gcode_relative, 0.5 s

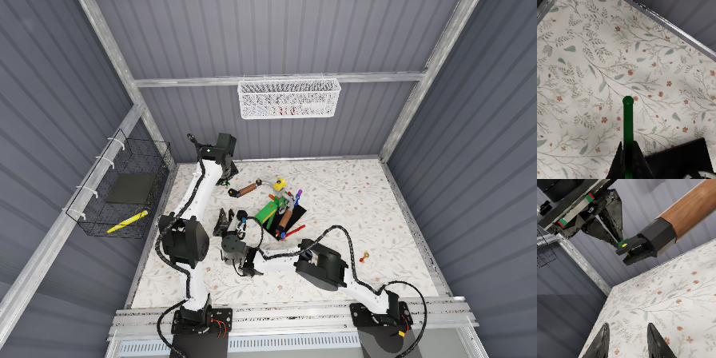R 332 229 166, 98 20 5, 20 -80 -57, 33. L 460 245 220, 46 17 -87, 51 -85 10, 7. Camera -118 74 898, 64 -1 -77, -3 -100 -1

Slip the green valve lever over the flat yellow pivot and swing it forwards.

T1 G91 G1 X0.1 Y1.1 Z-3.6 A-0.1 B0.1 C0.0 S33.6
T2 G91 G1 X-4.5 Y-2.4 Z-1.1 A0.1 B0.2 C-0.4 S0.0
